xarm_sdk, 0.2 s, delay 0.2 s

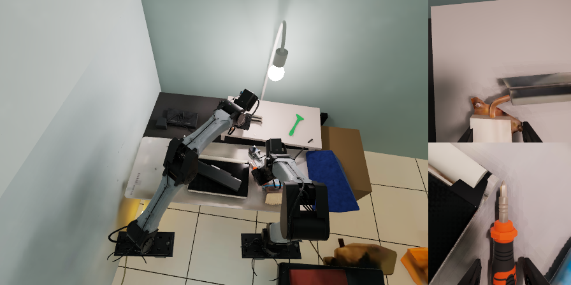R 265 -213 17, 21 12 -97, 48 -88 -1, 45. L 486 -129 97, 49 -16 -86, -26 -96 3, 48. Camera -121 -34 931, 51 2 -86, 2 -100 -1
right.set_servo_cartesian([264.6, -213.2, 17.3, -179.6, -14.1, 28.4])
right.set_gripper_position(409)
left.set_servo_cartesian([486.0, -129.1, 97.4, 177.8, -30.8, -14.1])
left.set_gripper_position(434)

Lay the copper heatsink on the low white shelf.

right.set_servo_cartesian([264.7, -213.2, 17.4, -179.6, -14.2, 28.4])
right.set_gripper_position(416)
left.set_servo_cartesian([491.0, -130.2, 92.2, 178.0, -31.5, -13.6])
left.set_gripper_position(51)
